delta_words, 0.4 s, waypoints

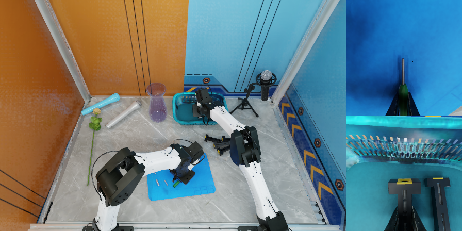R 153 864 751, -6 77 63, 100 1 9, 16. L 47 882 365, 9 99 9, 71 0 -70, 11. Camera 900, 0 77 64, 100 -1 0

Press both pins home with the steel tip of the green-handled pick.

R down 4 near 1 tipright 1 open 15 L right 2 down 1 tipaway 0 open 16
